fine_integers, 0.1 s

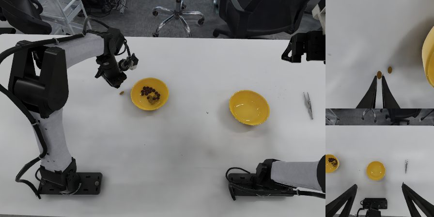R 276 -356 322, 47 1 -88, 0 -100 -1, 92. L 381 199 38, 4 0 -100, -74 -67 -3, 8. Camera -81 2 715, 46 1 -89, 1 -100 -1
27622,-35646,32240,-30341,78,-7637,9177,38080,19933,3806,-28581,12662,-539,836

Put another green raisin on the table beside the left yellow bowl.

27633,-35650,32264,-30339,79,-7655,9180,37248,20101,1685,-28635,12691,325,704
